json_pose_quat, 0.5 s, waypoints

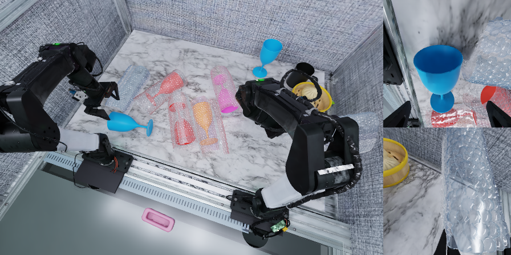R 261 -316 151, 16 -81 -57, -91 -35 24, 1. L 167 329 121, -2 -24 -97, 99 13 -5, 93. Camera -91 -80 710, 41 13 -90, 30 -95 0
{"right": {"position": [0.261, -0.316, 0.151], "rotation": [0.347, 0.759, -0.455, 0.310], "gripper": 0.001}, "left": {"position": [0.167, 0.329, 0.121], "rotation": [0.072, 0.652, 0.748, -0.098], "gripper": 0.093}}

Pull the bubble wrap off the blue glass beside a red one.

{"right": {"position": [0.276, -0.312, 0.086], "rotation": [0.284, 0.766, -0.497, 0.293], "gripper": 0.000}, "left": {"position": [0.155, 0.322, 0.124], "rotation": [0.061, 0.648, 0.749, -0.125]}}
